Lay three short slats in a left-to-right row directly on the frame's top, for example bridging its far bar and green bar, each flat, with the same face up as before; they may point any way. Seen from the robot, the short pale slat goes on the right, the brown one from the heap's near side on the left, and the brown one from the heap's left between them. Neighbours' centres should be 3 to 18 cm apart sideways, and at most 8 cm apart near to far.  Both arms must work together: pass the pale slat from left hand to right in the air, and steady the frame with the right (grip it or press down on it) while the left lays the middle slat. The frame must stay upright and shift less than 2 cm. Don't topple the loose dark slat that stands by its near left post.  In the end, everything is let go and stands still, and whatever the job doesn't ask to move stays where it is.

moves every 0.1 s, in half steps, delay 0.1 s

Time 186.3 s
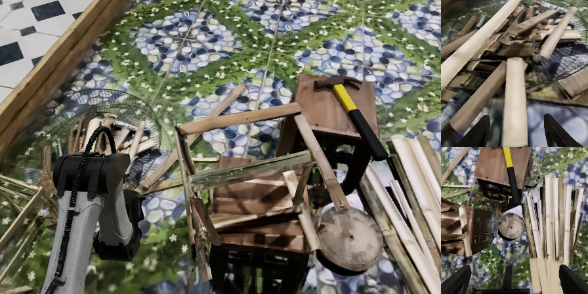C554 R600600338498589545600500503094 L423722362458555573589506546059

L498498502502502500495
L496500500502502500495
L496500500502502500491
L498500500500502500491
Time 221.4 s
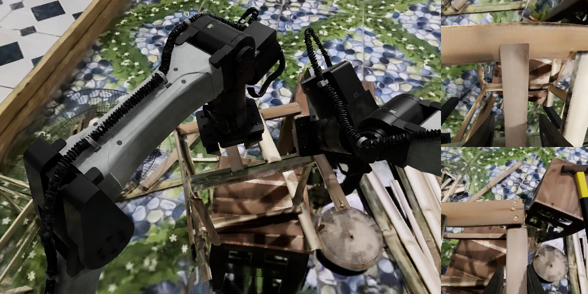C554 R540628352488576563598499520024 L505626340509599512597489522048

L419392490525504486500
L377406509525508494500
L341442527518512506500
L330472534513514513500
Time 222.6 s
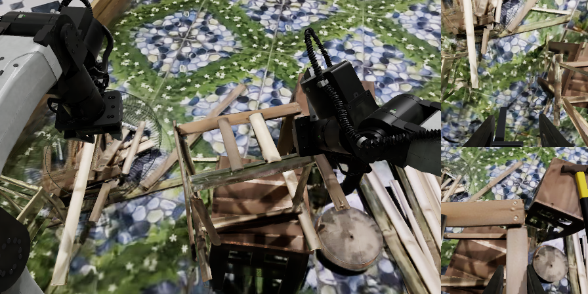C554 R540628352488576563598499520024 L444627346501599514600498509048

L420602579532524525500
L428606586534522525500
L432616588534518525500
L431630590530516527500
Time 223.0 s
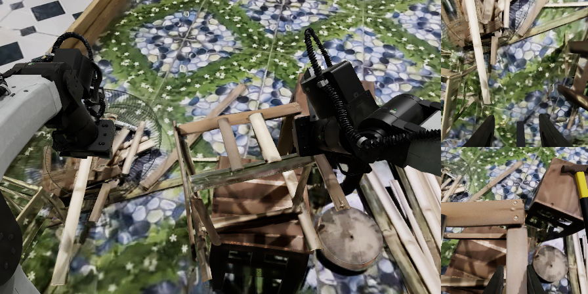C554 R540628352488576563598499520024 L434648350496598519600505498048

L430638588528514527500
L427636590527514529500
L428632588527514529500
L426630583527514529500
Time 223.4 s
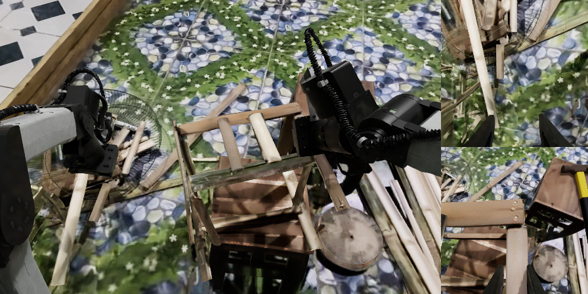C554 R540628352488576563598499520024 L426673357490597522599513491048

L429626576528512525500
L431622568526508521500
L436610562523504516500
L440598557521502514500
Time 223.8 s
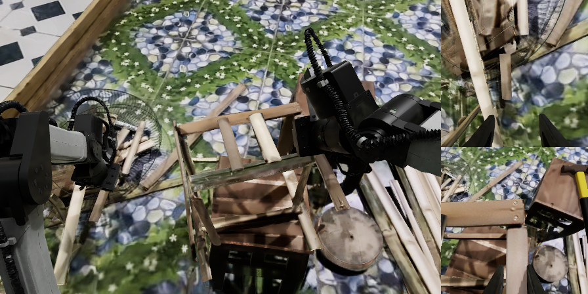C554 R540628352488576563598499520024 L419698362485596525597519486048

L447578555521502512500
L450560564523500512500
L454538564525500512500
L460530559523500510500
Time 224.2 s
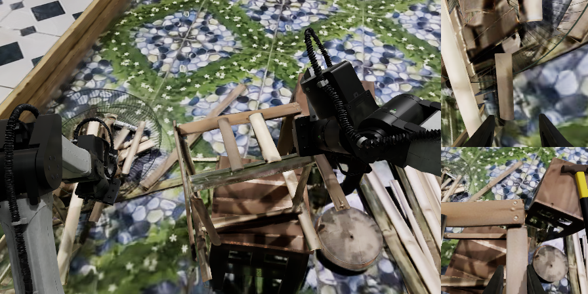C554 R540628352488576563598499520024 L414715363484595526597520485048

L465518547519500510500
L468510541517500508500
L472498538515498507500
L475492536515498507500
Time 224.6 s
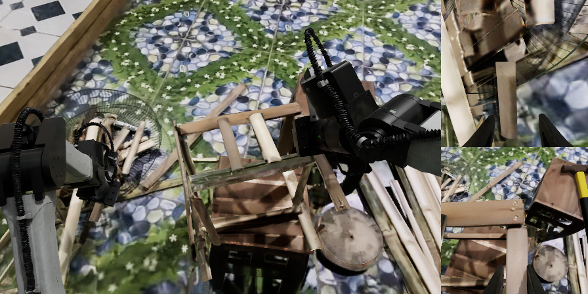C554 R540628352488576563598499520024 L412720366483594528596522485048

L477490534513498507500
L479490532513498507500
L479492530511498507500
L479492528511498507500
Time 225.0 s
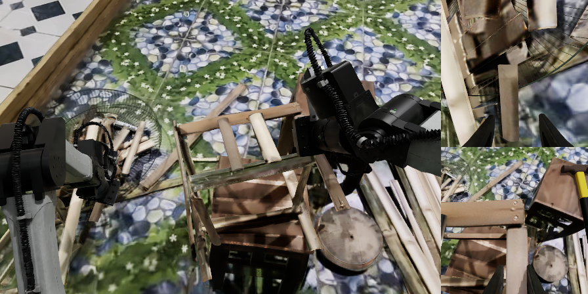C554 R540628352488576563598499520024 L412720367483594530596522485048

L479492528511498507500
L479494526511498507500
L479494526511498507500
L479492526511498507500
L479494526511498507500
L479494526511498507500
L480494524509498507500
L480494524509498507500
L480494524509498507500
L480494524509498507500
L480494524509498507500
L480494522509498507500
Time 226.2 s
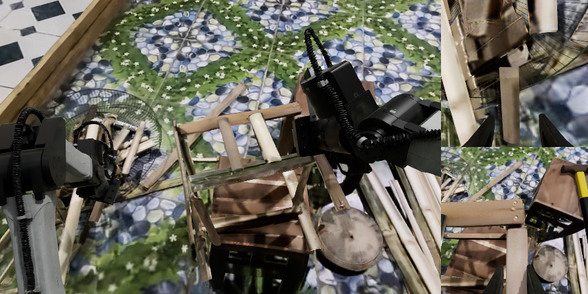C554 R540628352488576563598499520024 L412720368482594531596523486048

L483494514508498505500
L489496509506500505500
L493498505
L496498504
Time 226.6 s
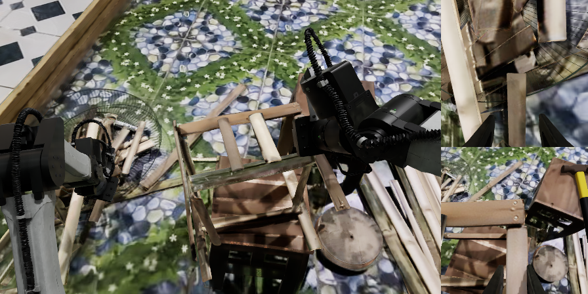C554 R540628352488576563598499520024 L410719370481592534596525487048

hold
hold
hold
L494512499
L492526501
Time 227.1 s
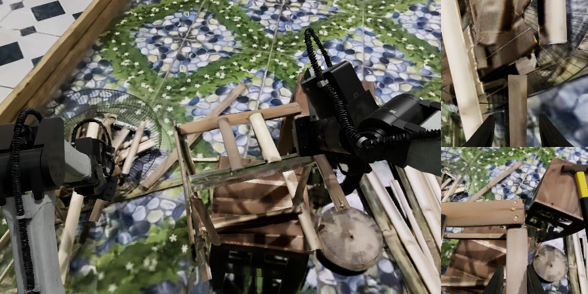C554 R540628352488576563598499520024 L410719370480592534596526487048

L492538499
L490540503
L489532509
L489528515
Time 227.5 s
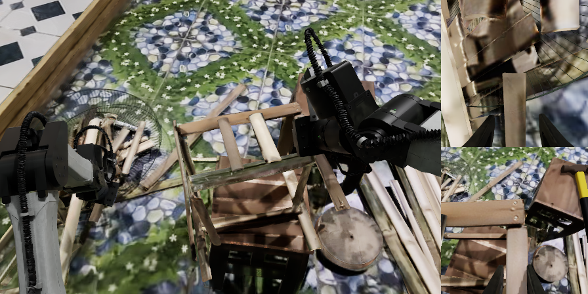C554 R540628352488576563598499520024 L409726369480592533596525486048

L489522515
L491520511
L493514507
L495510508
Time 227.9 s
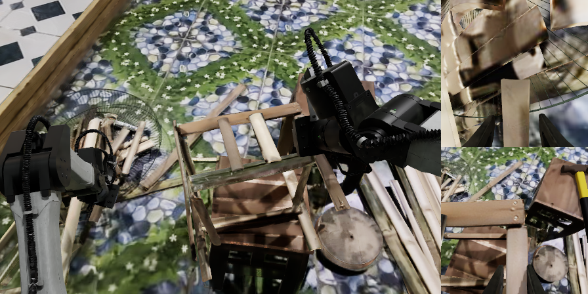C554 R540628352488576563598499520024 L408730370480592533596526487048

L497504508
L497500508
L497498506502500498495
L497498506500500498495
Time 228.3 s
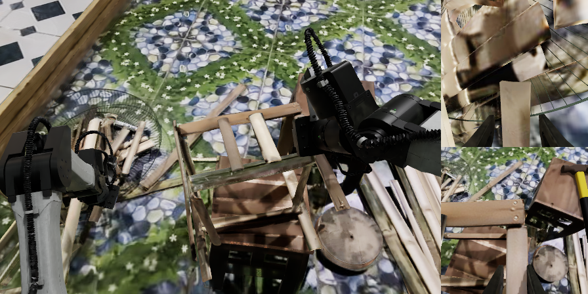C554 R540628352488576563598499520024 L407731370480592534596526487047

L500498504500500498494
L502500502500500498494
L504502498498500498494
L504502496498500498494
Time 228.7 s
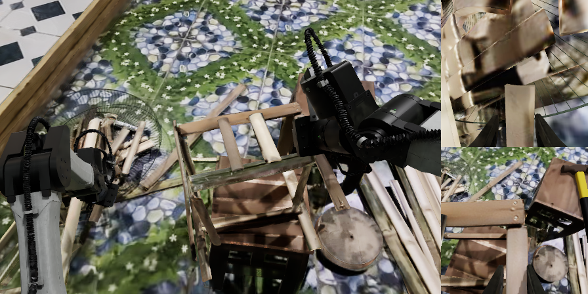C554 R540628352488576563598499520024 L407731371479592535596526487039

L504502496498500498494
L504502496498500498494
L504502496498500498494
L504502496498500498494
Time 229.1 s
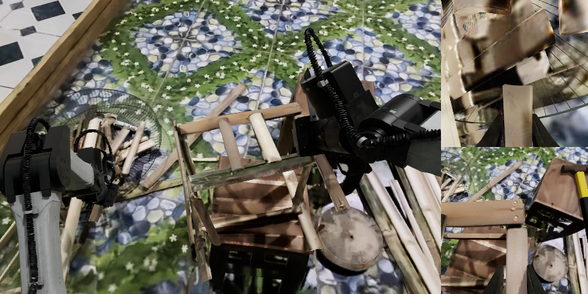C554 R540628352488576563598499520024 L407731371479592535596526487030

L504502496498500498494
L504502496498500498494
L504502496498500498495
L504502496498500498507
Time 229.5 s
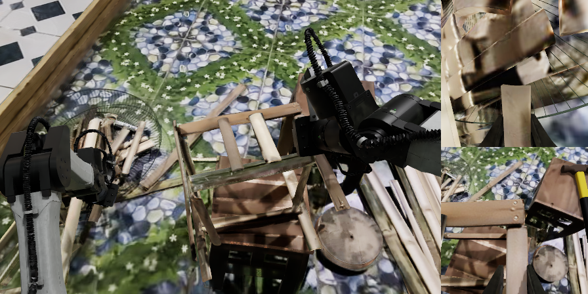C554 R540628352488576563598499520024 L407731371479592535596526487028

L506484497
L509468495500502498500
L515420491
L521374488504502498500
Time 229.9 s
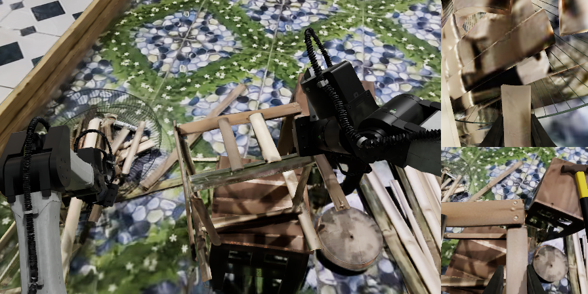C554 R540628352488576563598499520024 L407730370479592534596526487028

L527326494508498497500
L531300509513494495500
L546304500509488489500
L559322475502482482500
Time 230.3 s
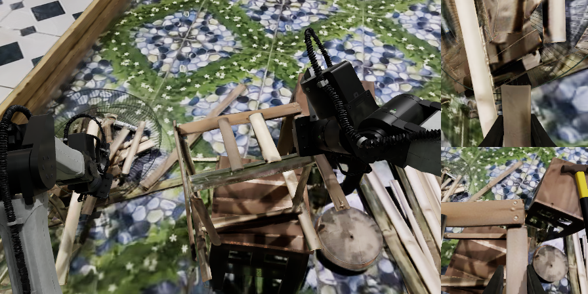C554 R540628352488576563598499520024 L409708370480591536596526489028

L565342448494478477500
L568350436490476475500
L571350432488476475500
L571348432488476475500
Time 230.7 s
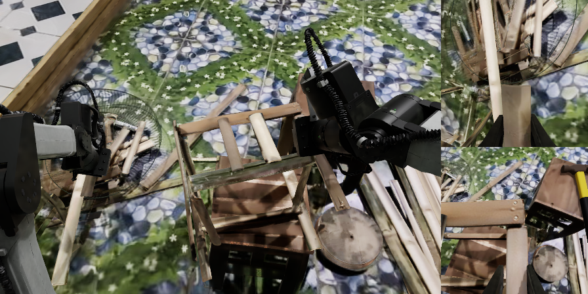C554 R540628352488576563598499520024 L417682367483592536598519497028

L570340438490476475500
L567330446494474475500
L565326446494474475500
L566328440494474473500
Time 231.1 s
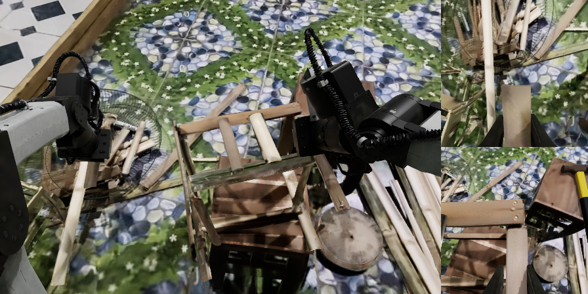C554 R540628352488576563598499520024 L426659362488594532599510507028

L570334434492472473500
L575338429490472473500
L587346426489470471500
L596350423489468469500
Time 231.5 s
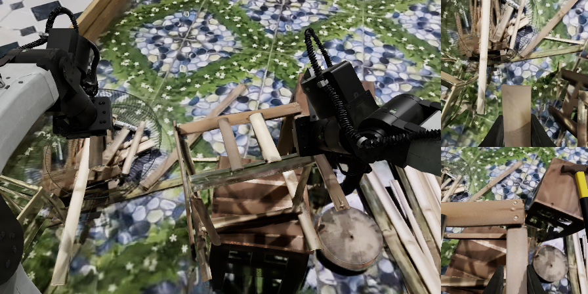C554 R540628352488576563598499520024 L435635359494595531598500518028

L616374418488474477500
L630394420490482483500
L639442427489486491500
L636482440488486495500
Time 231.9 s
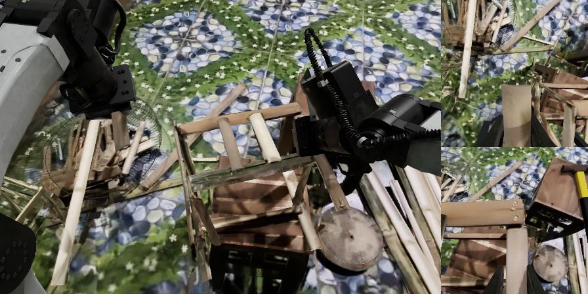C554 R540628352488576563598499520024 L456614352503595532597489524028

L617516457486484499500
L601526471490484503500
L576524481493486505500
L564520486497490508500
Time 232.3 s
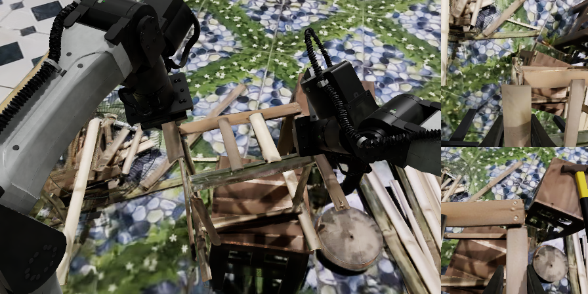C554 R540628352488576563598499520024 L478616346506597525596488524028

L543518490497494510500
L531520491495496510500
L515516491495496510500
L505510490497498508500
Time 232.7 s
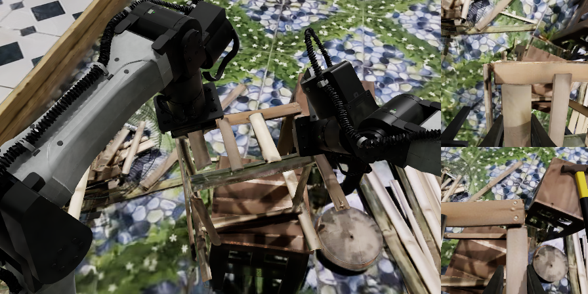C554 R540628352488576563598499520024 L488621345504597522597491524028

L499500492499498508500
L495494491501498506500
L493494493501496506500
L493494493501496506500
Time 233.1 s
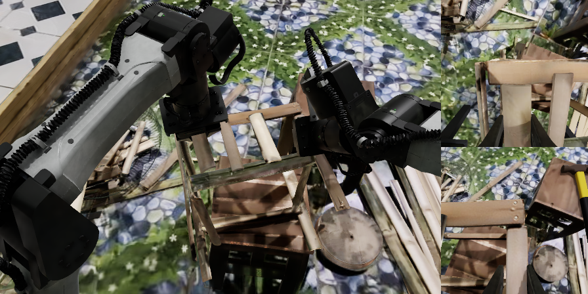C554 R540628352488576563598499520024 L489622345503598521597492524028

L493494493501496506500
L493494493501498506500
L493494493501498506500
L493494493501498506500
L493494493501498506500
L493494493501498506500
L493494493501498506500
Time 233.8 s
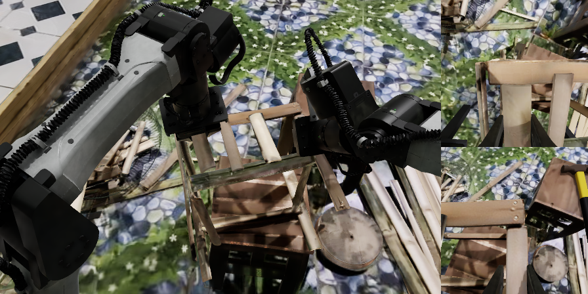C554 R540628352488576563598499520024 L489622345502598521597492525028

L495494493
L494494495
L496496498
L496496498
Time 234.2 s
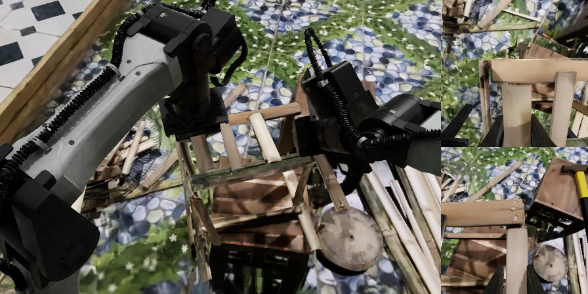C554 R540628352488576563598499520024 L489622344501598521597494525028

L498496498
L498496498
L498496498
L498496498
L498496498
L498496498
L498496500
L500496500
L500496500
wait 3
L502506498
L504514500498500502500
L506522501496502504500
L508530501493502505500
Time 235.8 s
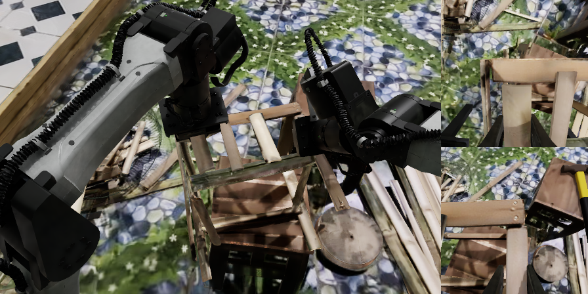C554 R540628352488576563598499520024 L489621344500598521597495525028

L508534503493502507500
L508534503493502505500
L506526503496500504500
L502518502
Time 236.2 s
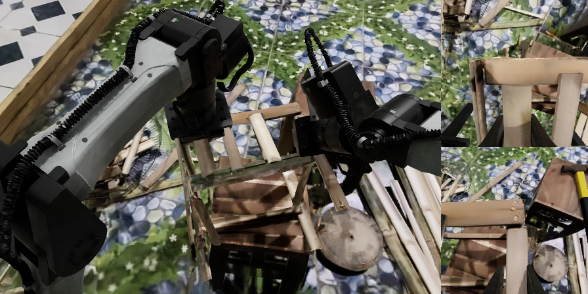C554 R540628352488576563598499520024 L490625344498598519597497524028

L502516502
L502516500
L502516500
L502516502
L502516502
L502516502
L502516502
L502516502
L502516502
L500514500
L500510500
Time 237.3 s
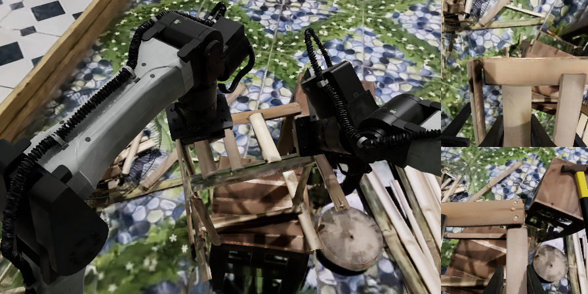C554 R540628352488576563598499520024 L490626344497598518597498525028

L500504500
hold
hold
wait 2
L500500502500500500517
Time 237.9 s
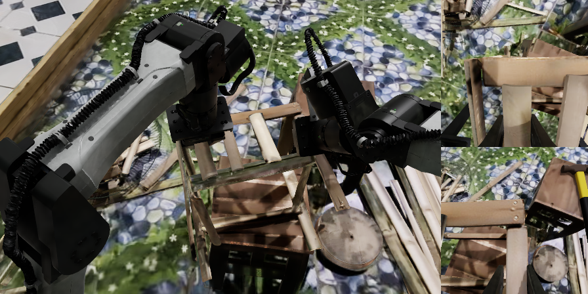C554 R540628352488576563598499520024 L490627344496598517597500525028

L500500502500500500517
L502500502500500500510
hold
hold
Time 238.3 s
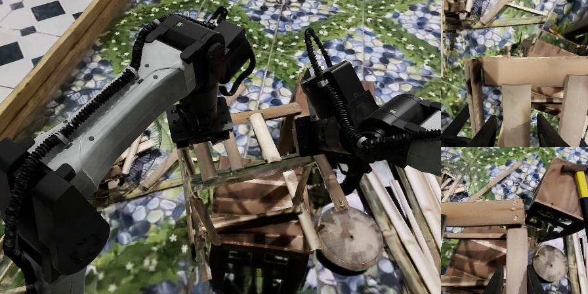C554 R540628352488576563598499520024 L490627344496598517597500525044

hold
R500500502500500500534
R500500502500500500534
R498498502500500500519
R496498504 L500496502
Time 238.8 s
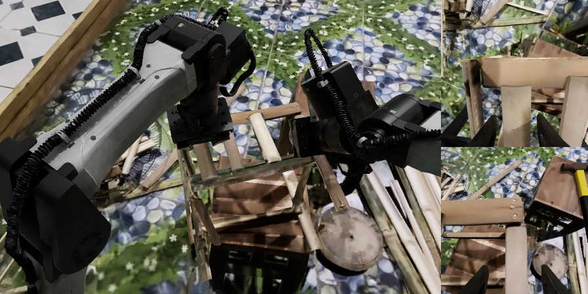C554 R541629352488577563598499520056 L490627344496599516597500525044

R496496504 L500494500
R495494506 L500494500
R498478502508498503500 L498478498504500496500
R500460500511498507500 L497462494509500493500
R509426495521498514500 L491432489517502488500
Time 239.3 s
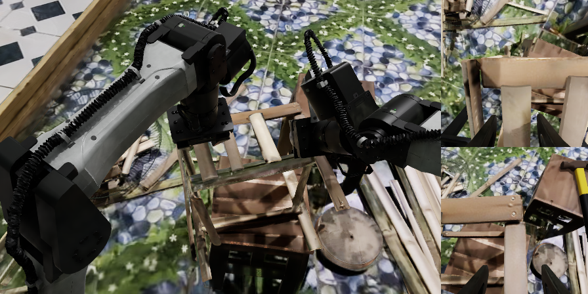C554 R541628352488577562598499519057 L490628344496599516597500525044

R515398491528498519500 L486402483526500482500
R532398497528504519500 L461384488530494481500
R546416504523510514500 L440384494530486481500
R551446517515514507500 L423412509523480486500
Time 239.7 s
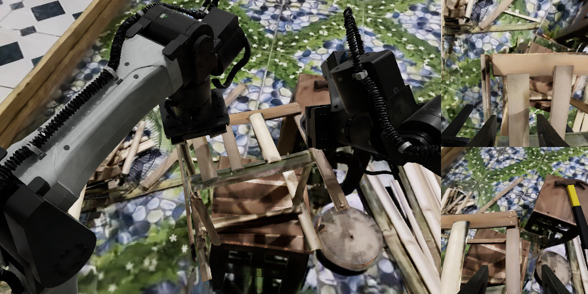C554 R544614350482567572598507518057 L488618342501597524597493525044

R546464520512514505500 L412438520517476490500
R533472517510510503500 L422454519513478493500
R523472512510506503500 L435458512511482493500
R511476509510504503500 L453458504511488495500
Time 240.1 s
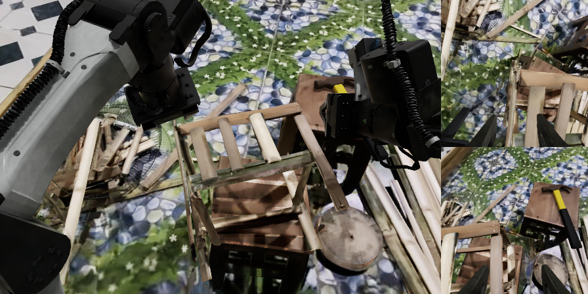C554 R551610351486564575599508511057 L477612346501595530593488535044

R505480509508502503500 L464456499513492493500
R503484508508500501500 L476456494513496493500
R503484508506500501500 L483456490513498495500
R501484508506500501500 L487460491511498495500
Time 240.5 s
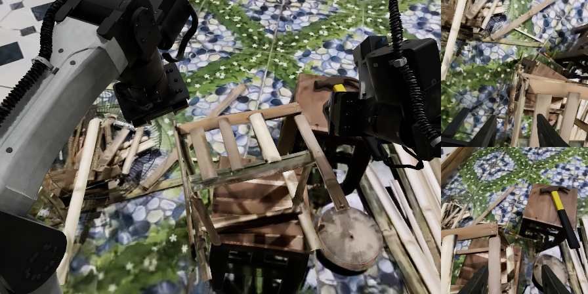C554 R552609352486564576599509510057 L473611348500595531591487539044

R501484508506500501500 L487462491511498495500
R499484508508500501500 L487462491511498495500
R499482508508500501500 L487462491511498495500
R499482508508500501500 L487462491511498495500
R499482508508500501500 L487462491511498495500
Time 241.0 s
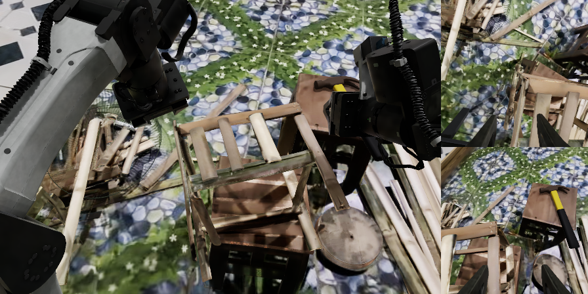C554 R553609351487564576599509510057 L473611347500595531591487539044

R499482508508500501500 L487466493509498495500
R499482508508500501500 L490478495506500497500
R499484508508500501500 L496492500
R499484508508500503500
